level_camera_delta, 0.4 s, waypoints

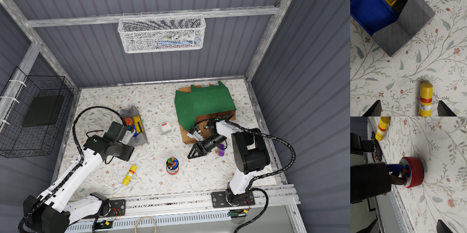R 70 887 291, -76 50 -41, 39 86 34, 61. L -245 827 300, 9 96 28, 91 4 -41, 61. Camera 962, -1 86 51, 100 1 0

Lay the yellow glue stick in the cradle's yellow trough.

R500500500500500500499 L508553450485500501499
